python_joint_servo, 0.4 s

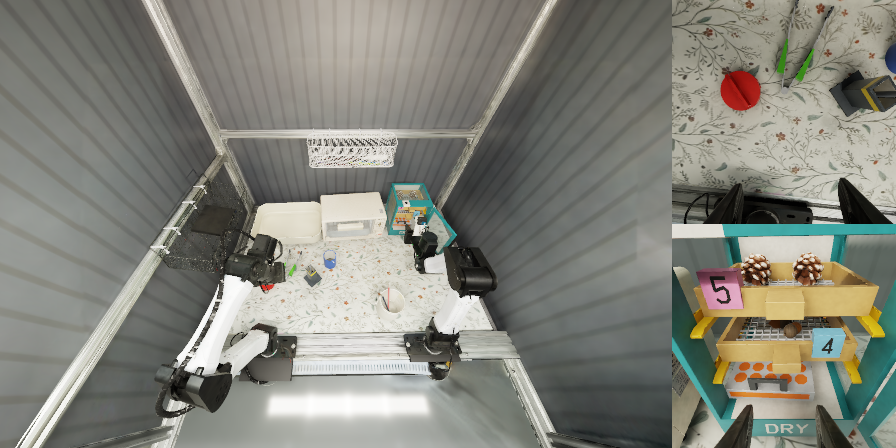R joints -3 107 37 61 -1 -1, 478 -320 132, 99 -2 -16, -2 -100 0, 43. L joints -13 58 64 -77 -7 -21, 197 282 205, 33 5 -94, 16 -99 1, 60. Camera -115 49 882, 63 0 -77, -1 -100 -1
right.servo_j([-0.045, 1.866, 0.653, 1.058, -0.025, -0.009])
right.gripper.move(0.043)
left.servo_j([-0.221, 1.017, 1.116, -1.345, -0.124, -0.369])
left.gripper.move(0.060)

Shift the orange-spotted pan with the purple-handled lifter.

right.servo_j([-0.105, 1.576, 0.474, 0.807, 0.018, 0.032])
right.gripper.move(0.044)
